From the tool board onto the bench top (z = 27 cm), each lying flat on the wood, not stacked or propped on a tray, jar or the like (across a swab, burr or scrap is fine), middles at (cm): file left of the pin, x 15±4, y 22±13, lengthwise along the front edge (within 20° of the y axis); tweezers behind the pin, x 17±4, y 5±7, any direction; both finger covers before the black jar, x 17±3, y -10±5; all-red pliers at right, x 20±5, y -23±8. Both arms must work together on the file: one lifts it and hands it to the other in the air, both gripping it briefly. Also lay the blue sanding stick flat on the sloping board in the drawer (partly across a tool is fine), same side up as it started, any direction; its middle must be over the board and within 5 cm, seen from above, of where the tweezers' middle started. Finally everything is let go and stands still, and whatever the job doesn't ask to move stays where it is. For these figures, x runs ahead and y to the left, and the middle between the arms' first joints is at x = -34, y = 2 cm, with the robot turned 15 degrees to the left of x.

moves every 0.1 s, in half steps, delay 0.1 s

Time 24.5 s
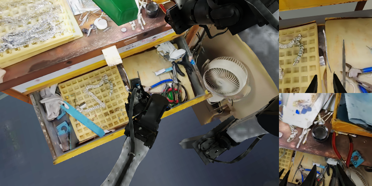C572 R526608346466574558582492557033 L497671305472559576595505530024

L486510540505492497500
L483506535505494497500
L487502531505494497500
L491500531505496497500
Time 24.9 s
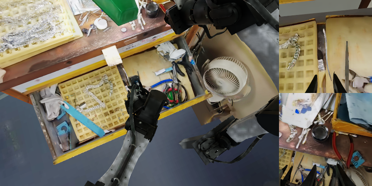C572 R526609346467575558582492557033 L495674308470559575594505533024

R500496500 L493498531505498497500
R500496500 L493500531
R500496500 L493502531
R500496500 L496500526
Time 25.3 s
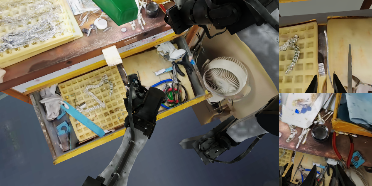C572 R526609346467575558582492557033 L494675310469558575594505534024

L500496521
L501492519
R500496500 L501492519
R500496500 L501492519
R498496499 L501492519
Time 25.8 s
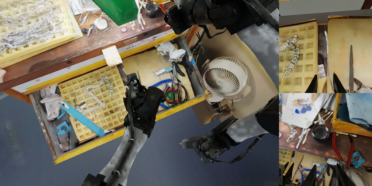C572 R526609346467575558582492557033 L494675311470558575594504534024

L500494513
L500498506
hold
hold
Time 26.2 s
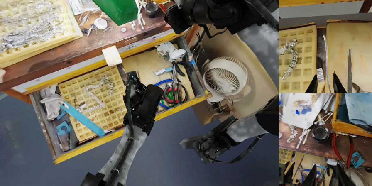C572 R525609346466574558582492557033 L494675313470558576594503534024

hold
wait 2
L497502510
L495504517
L494506515
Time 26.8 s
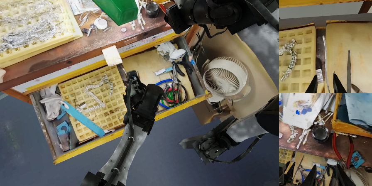C572 R525608346466574558582492557033 L494675314470557576594503534024

L494506513
L497504512500500500500
L498504514
L497506510
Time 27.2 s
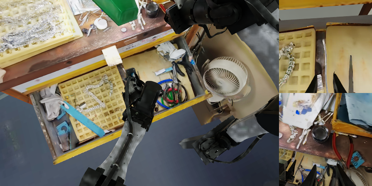C572 R525609346466574558582492557033 L493675317470557576594503534024

L497506510
L497504512
L497502510
L498502506
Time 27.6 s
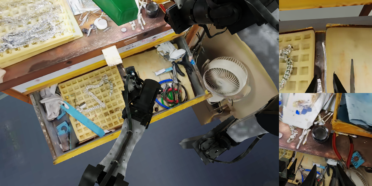C572 R525609346466574558582492557033 L492676319470557576594503535024

hold
hold
hold
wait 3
L501502498500500500476
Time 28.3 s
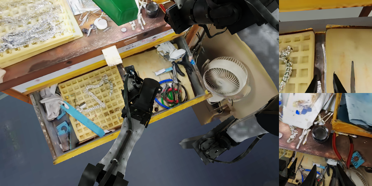C572 R525609346466574558582492557033 L492676319470557576594503534024

L501502498501500498476
L501502498500500500490
L501502498500500500490
L499502498500500500490
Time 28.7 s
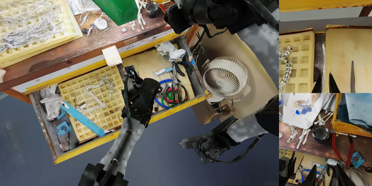C572 R525609346466574558582492557033 L492676319470557577594503534011

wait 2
L499500498
L499498498500498500490
L499488498502498499490
L500478500
L506470485
L512460472
L512450458
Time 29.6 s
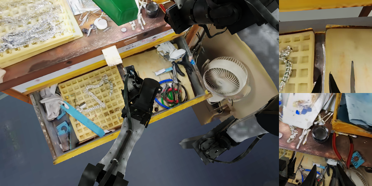C572 R525609346466574558582492557033 L492676319470558576594503534011

L519438449507498498490
L517436463509498497490
L510442480510496495490
L501456490509496497490
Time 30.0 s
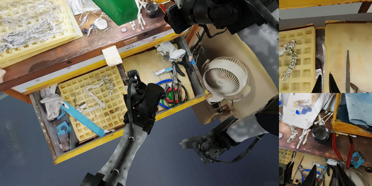C572 R525609346466574558582492557033 L495673313471558576594503533011

L497466491507496498490
L498466491507496498490
L499462496507496498490
L501464496507496498490
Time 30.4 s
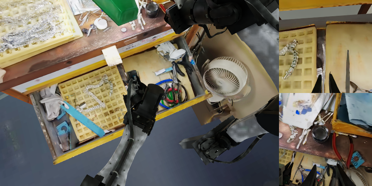C572 R525609346466574558582492557033 L494671313470558576594503534011

L501476496505498497490
L502490499
hold
L501506498
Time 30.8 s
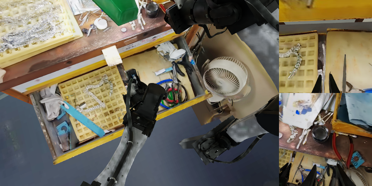C572 R525609346466574558582492557033 L494668312470556578594501535011

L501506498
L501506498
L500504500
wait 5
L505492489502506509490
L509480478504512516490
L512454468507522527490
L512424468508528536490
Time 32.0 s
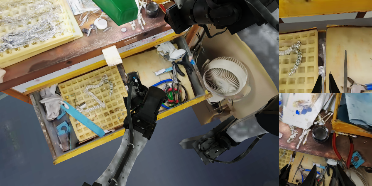C572 R525609346466574558582492557033 L496668309472554579595505531011

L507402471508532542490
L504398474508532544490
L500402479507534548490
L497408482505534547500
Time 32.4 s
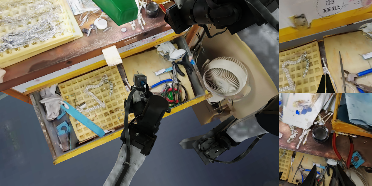C572 R525609346466574558582492557033 L497652304476544586597521516000

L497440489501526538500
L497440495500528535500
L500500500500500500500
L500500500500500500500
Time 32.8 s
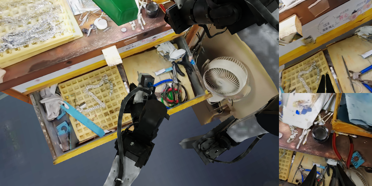C572 R525609346466574558582492557033 L496643302479539590593535506000

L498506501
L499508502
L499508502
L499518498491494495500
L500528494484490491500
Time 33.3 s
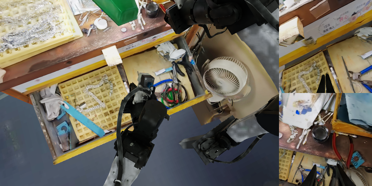C572 R525609346466574558582492557033 L495644301478542588594534507000

L504530495479484479500
L512524501479480471500
L516536503477476466500
L518548503473474463500
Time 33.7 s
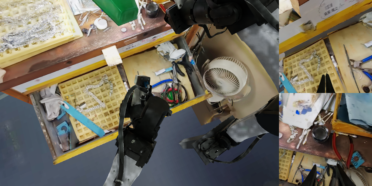C572 R525609346466574558582492557033 L494648298473556579594531510000

L520554502474474461500
L522554504475474459500
L517558505472472460500
L517562507470472460500
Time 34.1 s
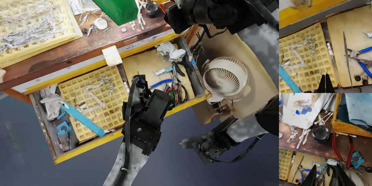C572 R525609346466574558582492557033 L496656294474575561596520517000

L511570512470472462500
L509574513471472464500
L509556513481480472500
L508552515484482477500
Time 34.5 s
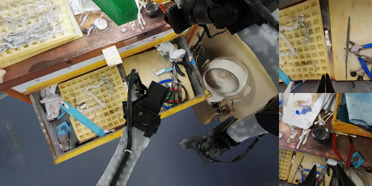C572 R525609346466574558582492557033 L497665294478587545596510528000

L506546514483486478500
L503550518485486481500
L500544515487490486500
L502538515490492491500
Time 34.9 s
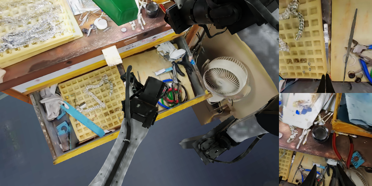C572 R525609346466574558582492557033 L497669294483591537594505533000

L501532517494494492500
L499534518495494494500
L495536517495496494500
L496536520495496494500
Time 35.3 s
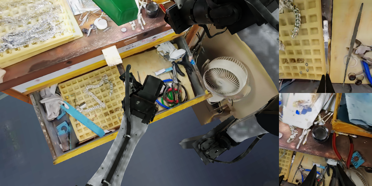C572 R525609346466574558582492557033 L497672295484592534594504534000

L496536520497496495500
L499532518497496495500
L497526516
L498522514
